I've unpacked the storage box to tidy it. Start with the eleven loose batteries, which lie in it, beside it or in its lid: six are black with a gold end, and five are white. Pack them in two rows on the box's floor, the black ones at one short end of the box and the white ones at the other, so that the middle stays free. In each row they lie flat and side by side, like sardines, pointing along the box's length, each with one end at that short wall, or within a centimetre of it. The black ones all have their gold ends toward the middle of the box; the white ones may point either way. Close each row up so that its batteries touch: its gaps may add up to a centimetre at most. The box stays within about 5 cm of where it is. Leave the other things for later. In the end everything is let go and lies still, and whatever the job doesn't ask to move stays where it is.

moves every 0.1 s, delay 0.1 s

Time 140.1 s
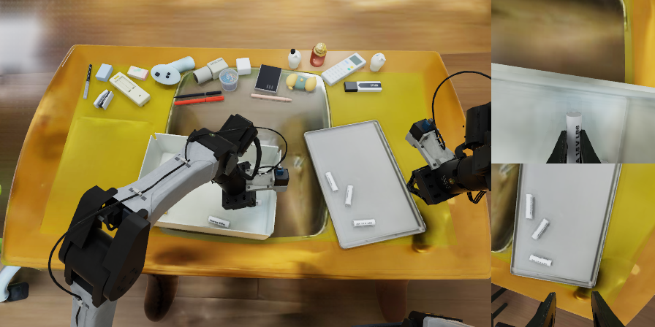C563 R589667324488596527592501539036 L506696325539591488499487401013

L508507484499512497490
L508508483497509498490
L508508484497507498490
L508506486497506497490
L508505486497505497490
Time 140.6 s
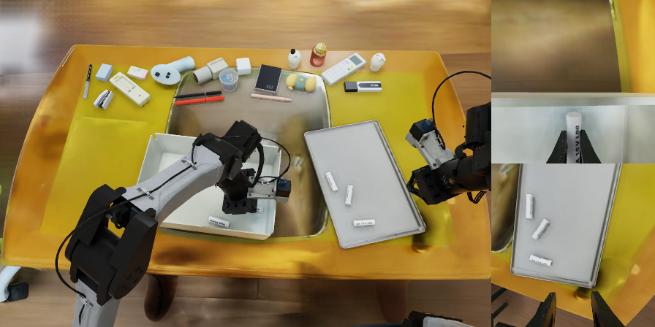C563 R589667324488596527592501539036 L507700322537592484489488401013

L509505486496505497490
L508504487496504498490
L507502489497504497490
L507499491498503497490
L506498491498503497490
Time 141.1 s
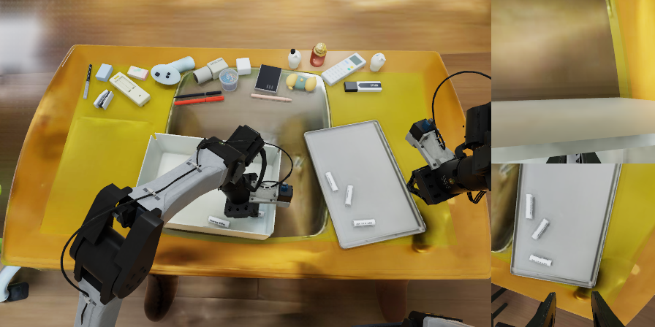C563 R589667324488596527592501539036 L508702320536592482487486402013

L506497491498503497490
L506497491498503497490
L505497493498503497490
L503497496499502498490
L501498498
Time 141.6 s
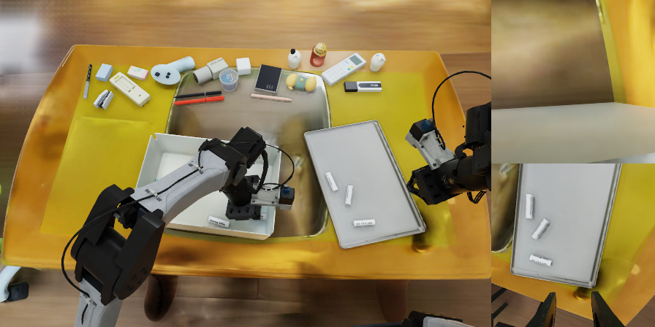C563 R589667324488596527592501539036 L509702319537591480485485402013

L500498499
hold
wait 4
L500499500500500500514
L500498500500500500507
hold
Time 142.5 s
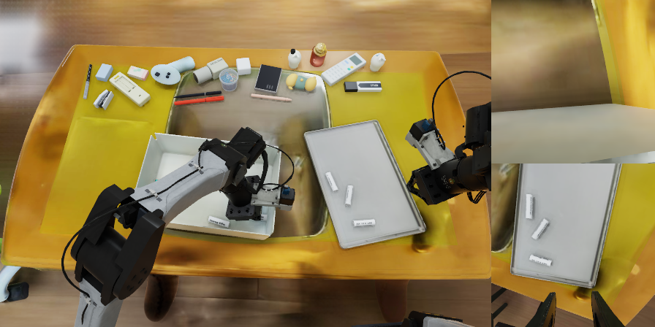C563 R589667324488596527592501539036 L509702318538590480484485402019

hold
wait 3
L502489503503500498500
L504479505505500496500
L505473506506500495500
L505468506507500495500
